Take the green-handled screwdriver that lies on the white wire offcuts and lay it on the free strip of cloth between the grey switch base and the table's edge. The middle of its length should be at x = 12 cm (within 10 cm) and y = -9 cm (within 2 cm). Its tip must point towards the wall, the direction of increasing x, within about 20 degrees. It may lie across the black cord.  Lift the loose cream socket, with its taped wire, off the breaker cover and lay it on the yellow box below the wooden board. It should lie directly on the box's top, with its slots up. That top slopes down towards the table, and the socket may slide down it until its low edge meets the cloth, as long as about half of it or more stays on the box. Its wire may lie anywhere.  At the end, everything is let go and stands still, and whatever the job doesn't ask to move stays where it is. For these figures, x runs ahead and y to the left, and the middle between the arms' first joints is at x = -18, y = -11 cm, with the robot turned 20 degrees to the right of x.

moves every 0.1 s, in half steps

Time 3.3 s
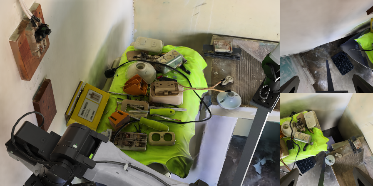C548 R568699548458586528555500584092 L448702362463589526555498584092

R486510475500494502500
R472522451502490502500
R460526430501486506500
R472506449505494510500
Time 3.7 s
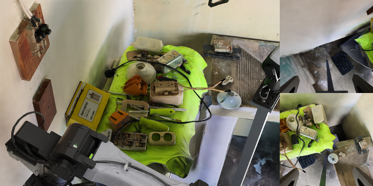C548 R564705539458588521546502589092 L448702362463589526555498584092

R472498457509498515500
R468502455509498515500
R457512438507494513500
R468502457505498512500
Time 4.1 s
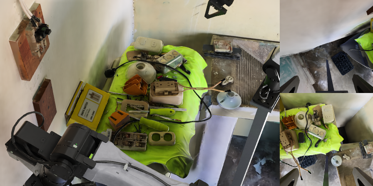C548 R559709529454587518539501592092 L448702362463589526555498584092

R467502461505500514500
R466504457505500516500
R459510440505496516500
R466500457505500514500
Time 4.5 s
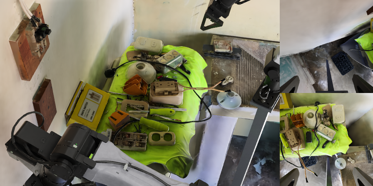C548 R554713519452586516533501594092 L448702362463589526555498584092

R463500463505502516500
R461502458505500516500
R455512442505496516500
R465502459503498516500
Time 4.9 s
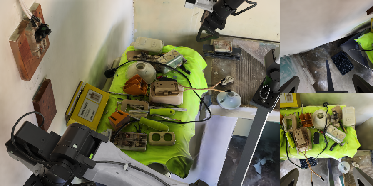C548 R549717509449585514526500596092 L448702362463589526555498584092

R461502460503500516500
R456504456503500516500
R449514439503494514500
R458510456501498512500
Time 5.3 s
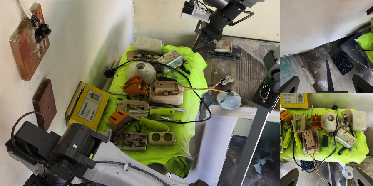C548 R545720500445583511520500598092 L448702362463589526555498584092

R455514458501500512500
R454512454501498514500
R447520435501494514500
R456514454501498512500
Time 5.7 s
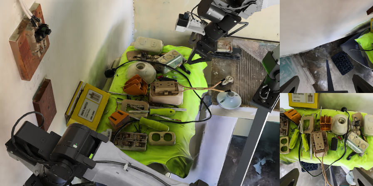C548 R540724491443582508514500599092 L448702362463589526555498584092

R454512454501498512500
R450512451501498514500
R447516439501494514500
R456514452499496512500
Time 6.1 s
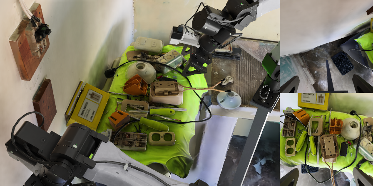C548 R534728482441581505508499600092 L448702362463589526555498584092

R461508460499498512500
R463504467499500512500
R465506465499500512500
R469506469499500510500
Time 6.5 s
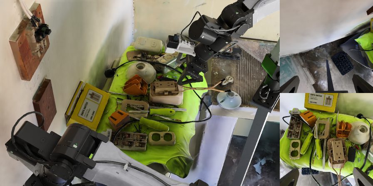C548 R530731476439579503504499600092 L448702362463589526555498584092

R472502475499500510500
R475500482499502508500
R479500484499502508500
R479500484499502508500
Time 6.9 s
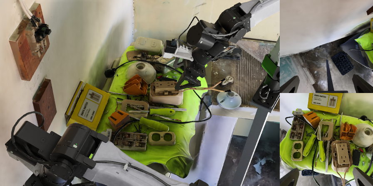C548 R528732473438578502502499600092 L448702362463589526555498584092

R479498484499502508500
R479498482499502508500
R483498486499502506500
R485494493499504506500
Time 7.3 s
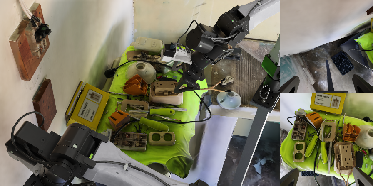C548 R528733471438578501500499600092 L448702362463589526555498584092

R486490497497504508500
R486490499497504508500
R486490497497504508500
R488490499497504506500
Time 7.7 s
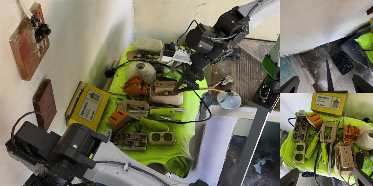C548 R527733470437577501501499600092 L448702362463589526555498584092

R490492499500504504500
R494494499
R494494499
R496492498
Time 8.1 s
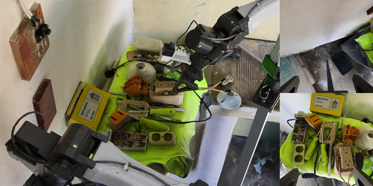C548 R526733471436577502502499600092 L448702362463589526555498584092

R496492498
R496494498
R496494498
R498494498
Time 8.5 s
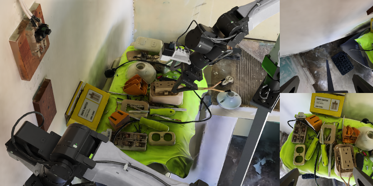C548 R526732470436577502502499600092 L448702362463589526555498584092

hold
hold
hold
hold
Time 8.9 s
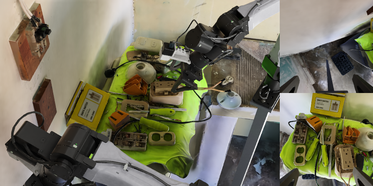C548 R526732470435576502502499600092 L448702362463589526555498584092

R496530498505498488460
R490560495512496477460
R490570495512496473462
R498582496517494467482
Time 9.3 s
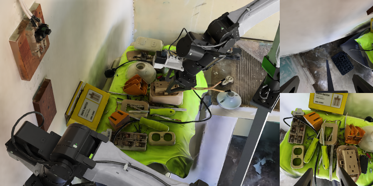C548 R522739469441581505502496600040 L448702362463589526555498584092

R506578499517492465491
R506572499517492467500
R514554503514492473500
R520548504514492473500
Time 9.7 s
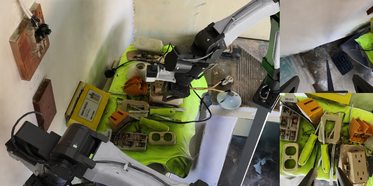C548 R520748468450586508501491600035 L448702362463589526555498584092

R520542504512492475500
R516542503512492475500
R522546506512492475500
R523540508512492477500
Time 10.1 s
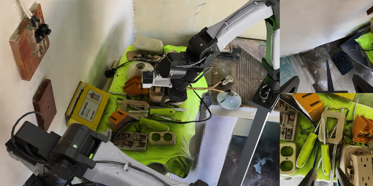C548 R519753467456589511499488599035 L448702362463589526555498584092

R523536508510492479500
R522532506510494479500
R522532506510494479500
R524534506510494479500
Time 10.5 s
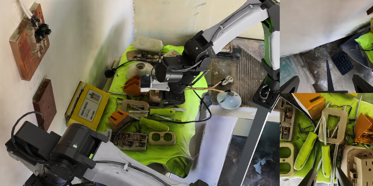C548 R518756466459590512498486599035 L448702362463589526555498584092

R527528508510494481500
R527522508508494483500
R527516510507494485500
R525514510507494485500
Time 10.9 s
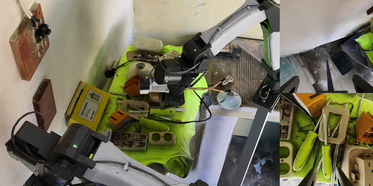C548 R518757466460591512497485599035 L448702362463589526555498584092

R525516510507494485500
R525516508507494485500
R523516508505494486500
R518512506505496490500
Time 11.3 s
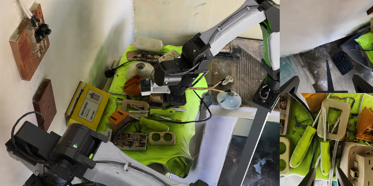C548 R520758467464592514494483598035 L448702362463589526555498584092

R512506503
R506504501
R504504500
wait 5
R502504500
R502504500
hold
hold
R502504500
hold
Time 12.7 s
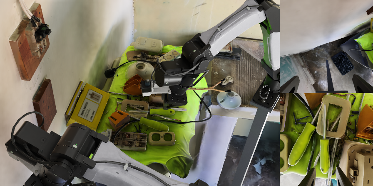C548 R521758468466593515493482598035 L448702362463589526555498584092

hold
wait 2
R494520501
R488536503
R484544503
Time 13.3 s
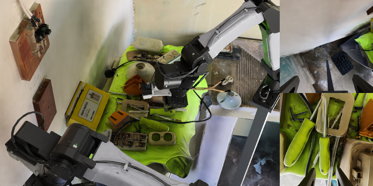C548 R522763468468594516493481598035 L448702362463589526555498584092

R476534502
R472522500495500508500
R468512499495500510500
R470512503495500510500
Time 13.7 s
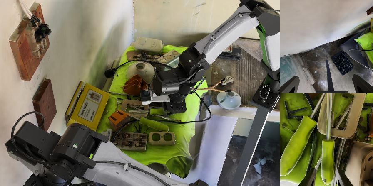C548 R521768467469594515491481598035 L448702362463589526555498584092

R473512506495500508500
R475512508497502508500
R473512506497502508500
R473512506497502508500
